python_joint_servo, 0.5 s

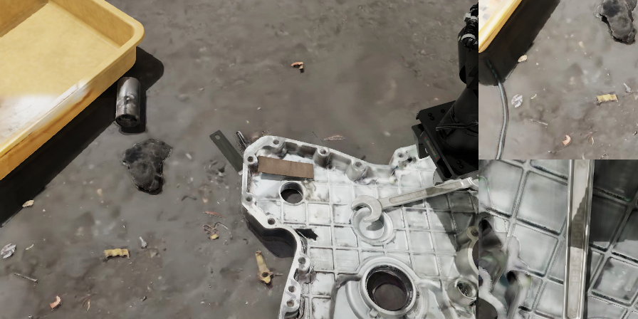R joints -8 124 112 -77 0 62, 419 -292 106, 2 0 -100, -94 -33 -2, 42. L joints 13 76 99 -84 7 12, 274 271 312, 48 -1 -87, -2 -100 0, 94. Camera 98 -18 699, 48 2 -88, 3 -100 0
right.servo_j([-0.147, 2.161, 1.956, -1.347, 0.002, 1.085])
right.gripper.move(0.042)
left.servo_j([0.227, 1.332, 1.725, -1.468, 0.123, 0.211])
left.gripper.move(0.094)

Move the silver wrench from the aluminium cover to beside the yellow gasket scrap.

right.servo_j([-0.148, 2.157, 1.947, -1.367, 0.000, 1.092])
right.gripper.move(0.041)
